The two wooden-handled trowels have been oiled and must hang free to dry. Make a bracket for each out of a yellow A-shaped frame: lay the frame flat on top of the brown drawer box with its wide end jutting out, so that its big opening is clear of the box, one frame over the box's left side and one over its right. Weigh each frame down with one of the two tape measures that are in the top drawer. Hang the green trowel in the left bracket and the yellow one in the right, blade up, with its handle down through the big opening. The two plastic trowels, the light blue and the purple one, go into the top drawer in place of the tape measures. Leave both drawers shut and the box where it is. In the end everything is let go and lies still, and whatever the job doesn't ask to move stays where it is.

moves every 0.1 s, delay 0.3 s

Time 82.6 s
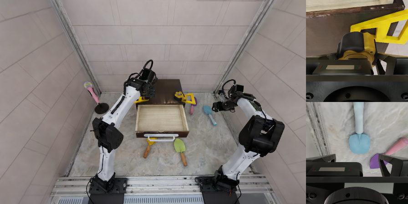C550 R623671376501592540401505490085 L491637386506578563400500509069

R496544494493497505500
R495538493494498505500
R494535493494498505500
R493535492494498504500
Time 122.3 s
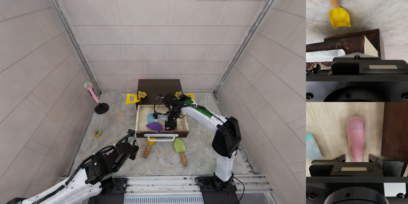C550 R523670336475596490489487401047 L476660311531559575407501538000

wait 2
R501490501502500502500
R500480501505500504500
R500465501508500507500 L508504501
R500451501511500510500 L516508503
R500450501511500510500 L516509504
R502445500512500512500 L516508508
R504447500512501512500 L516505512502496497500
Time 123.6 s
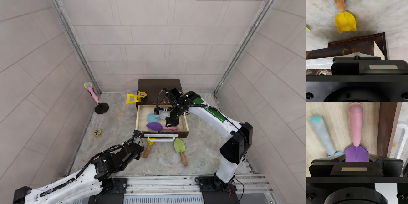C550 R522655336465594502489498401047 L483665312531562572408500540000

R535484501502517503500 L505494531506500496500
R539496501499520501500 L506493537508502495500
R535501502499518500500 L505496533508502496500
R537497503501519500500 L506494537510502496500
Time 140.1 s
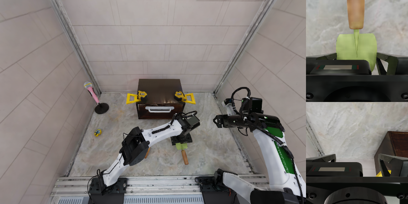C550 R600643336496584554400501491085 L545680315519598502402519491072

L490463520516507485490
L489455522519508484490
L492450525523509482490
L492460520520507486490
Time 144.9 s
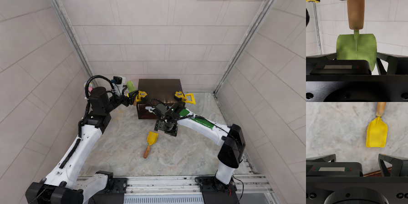C550 R517670328492599507404491526085 L474604363558508581418503558072

R488530499496505494500 L495476517512503502490
R487531501496504494500 L494478520512502503490
R491529500497503495500 L494482521511501503490
R495522500498501496500 L495482518511501503490
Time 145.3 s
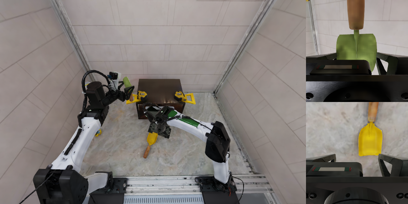C550 R510678327496600502405496531085 L468604371558508581419502558072

R497515500499501497500 L496479515511501502490
R499514500500500496500 L496477513512500502490
R500515499499500496500 L496475510512500502490
R501513499499500496500 L496475509512500502490
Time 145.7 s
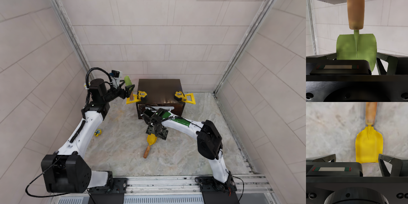C550 R507686327499600499406499533085 L468608378559511580420504559072

R501510498500500496500 L496474508512500502490
R502509498500500496500 L496475508512500502490
R502509498499500496500 L496477509512500502490
R503509498499500495500 L495477509511500502490
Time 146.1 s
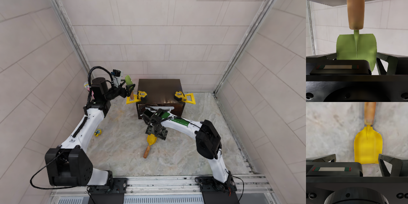C550 R507687328499600499406499533085 L468610381559512579420504559072

R503508498499500496500 L496475507512500502490
R503504499500500497500 L495473504512500502490
R502499500 L496472501512500502490
R502497501 L495472501512500502490
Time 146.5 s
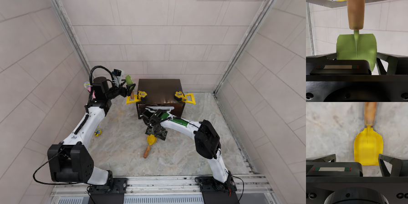C550 R507690327501600497406501533085 L468612383560514579420504560072

R502497501 L495473501512500502490
R501497501 L495473501512500501490
R500498501 L496475501511500501490
R499498501 L498480500509500501490
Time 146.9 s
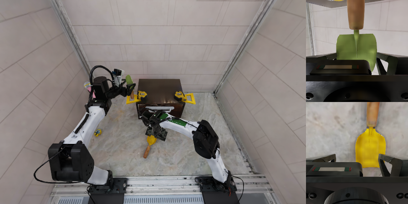C550 R507690327502600498406503533085 L468611383559513579420504560072

R499498501 L500486499506500501490
R499498501 L500493499503500500490
L500497499
hold
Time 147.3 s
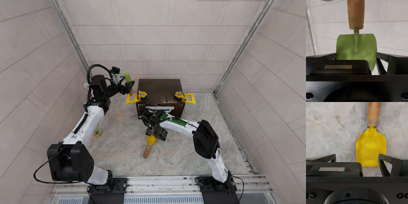C550 R507690327503600498406503533085 L467606384559507580420498560072

hold
hold
hold
R490502498 L500505500
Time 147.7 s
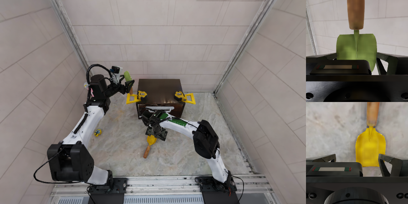C550 R507690327502600498406503533085 L467605384559506580420496560072

R480505496 L499510501498500500490
R478514500 L499514502497500501490
R482525502 L499519503496500501490
R496532507498501497500 L499523504495499501490
R502531513499501498500 L499527505494499501490
R504526515 L499530505494499501490
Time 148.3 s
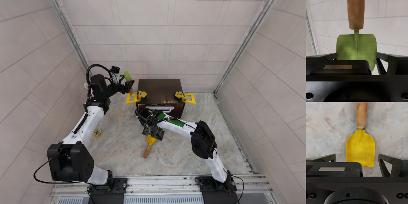C550 R500690328500600500405500532085 L467604384559505580420496560072

R505524518 L499532505495500501490
R506521514 L499533505496500501490
R505518508 L499533505496499501490
R504515503 L499533505496499501490
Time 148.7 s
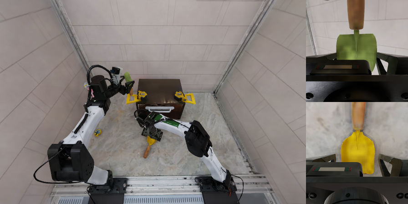C550 R500696329501600499406502533085 L467607384559507580420497560072

R504514501 L499533505497500501490
R504514501 L499536506497500501490
R505514501 L499540506497499501490
R505513501 L499544505497499501490
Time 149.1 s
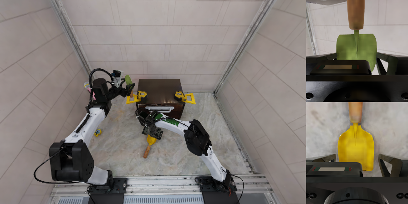C550 R500697332500600500406501534085 L467612384559508580420497560072

R504509501 L499544504
R502503502 L500535504
L500531504
L500527503
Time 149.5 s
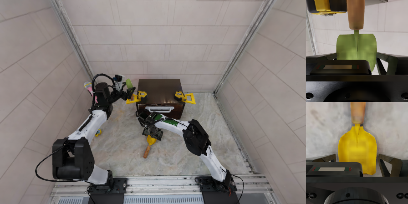C550 R501700332502600499406502533085 L467620384559509580420498560072

L500529503
L500527503
L500526502
L500525501
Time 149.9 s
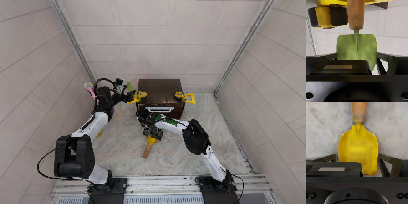C550 R502701332502600499406502533085 L467625384559508580420497560072

L500526501497500500490
L500527501497500500490
L500528501496500500490
L500527500496500501490
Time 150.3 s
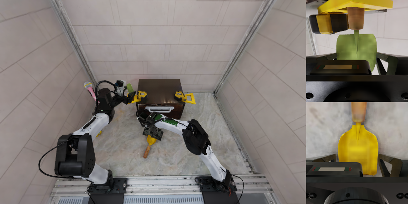C550 R502701332502600499406502533085 L467628384559508580420497560072

L500523500496500501490
L500521500496500500490
L500520500496500500490
L500520500496500500490
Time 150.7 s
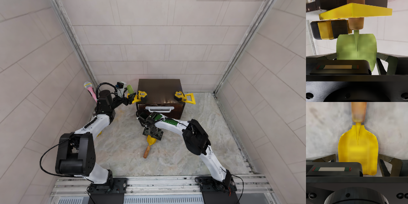C550 R502701332502600499406502533085 L467630384559507580420496560072

L500520501496499500490
L500520501495500500490
L500518501496500500490
L500512501497500500490
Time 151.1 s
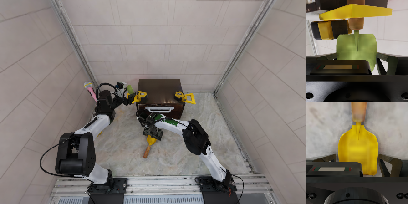C550 R502701332502600499406502533085 L467631384559507580420496560072

L500505500
hold
hold
hold
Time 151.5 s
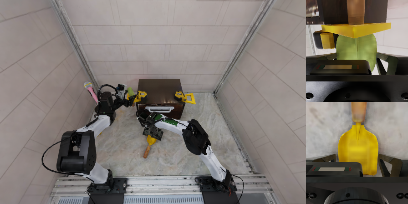C550 R502701332502600499406502533085 L466636384559510580420498560072

R500499500500501500460
R500499500500500500460
R500499500500500500460
R500499500500500500460
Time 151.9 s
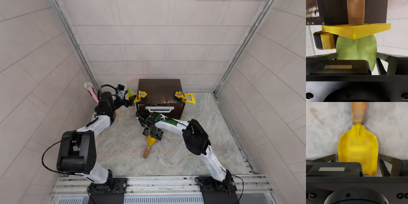C550 R502701332502600499406503533077 L466636384559510580420498560072

R500499500500500500460
R500499500500500500460
hold
hold
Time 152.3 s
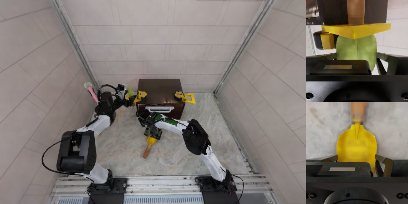C550 R502701332502600499406503533067 L466636384559510580420498560072

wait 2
R500489495 L500499500500500500515
R499479491 L500499500500500500515
R498465488502500503490 L500499500500500500514
R497452487504501506490
R494451488505500507490
R497452486505499509490 L497498495
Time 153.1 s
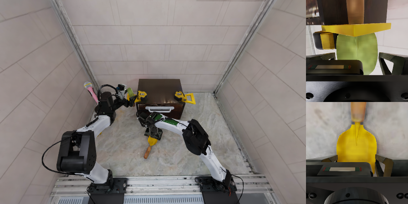C550 R503700331504600497406505533067 L466636384559510580420498560086

R500457486504498510490 L493497489
R502463487503498510490 L491497486
R502460494505496516490 L486496478
R504458500506493521490 L485495472500500500500
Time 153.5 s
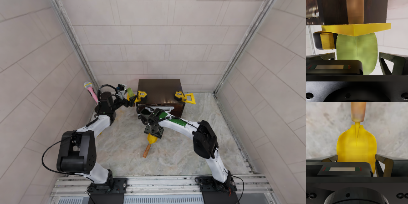C550 R503685329497600503406496533067 L466636384559510580420498560086

R506458505509491524490 L481496466499498501500
R505456513512490526490 L480496462499497501500
R501458516514488527490 L478496460499495501500
R498461515516486526490 L477498459499494500500
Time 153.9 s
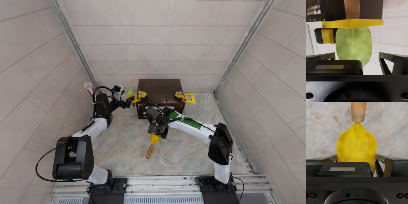C550 R508673326486599506406485531067 L461634379557509581418498558086

R492471511513488521490 L483503470498495500500
R492469512515487520490 L484505471497495500500
R493465513517487521490 L482506470496494499500
R499460514521487522490 L482508469496494499500
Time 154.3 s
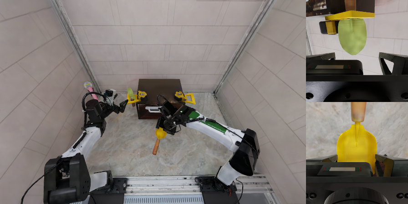C550 R514662329467593515410464523067 L453630368551508585415496552086

R501454515524486523490 L486505473497495499500
R499451515527485522490 L494507484497498499500
R498451516528485521490 L498512491496500499500
R498453516529485519490 L500514495495501499500
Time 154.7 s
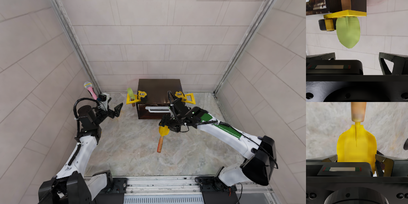C550 R518655332453585523414449511067 L446628359545507589411496545086

R499453515530486518490 L501513496496501499500
R499452514531486517490 L501511496497501499500
R499450514532486516490 L501510497
R500448514534487514490 L501508497
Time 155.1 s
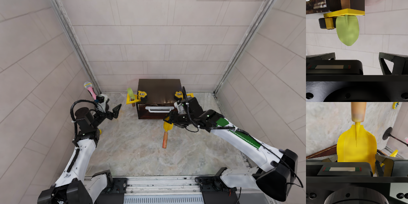C550 R523644336437569536424436489067 L445628357544508590410496544086

R500448513535487513490 L501503498
R501449511535487511490
R502448510536488510490
R503448510537488509490
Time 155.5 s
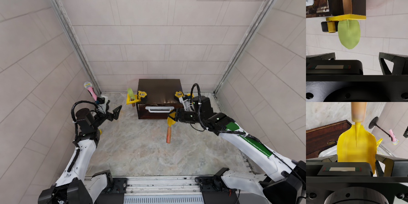C550 R527634340428553545431435469067 L446630357544510589411498545086

R504448508538489508490
R505448508538489507490
R505448506538490506490
R506448506539491504490
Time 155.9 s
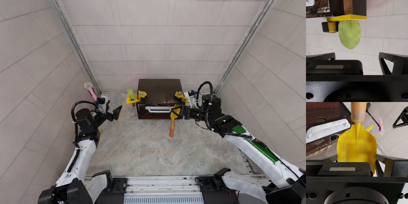C550 R531626344424539551436440451067 L446630356544510589411498545086

R507448505539491502490
R513447507540492501490
R518446509540492500490
R512455505532493500490
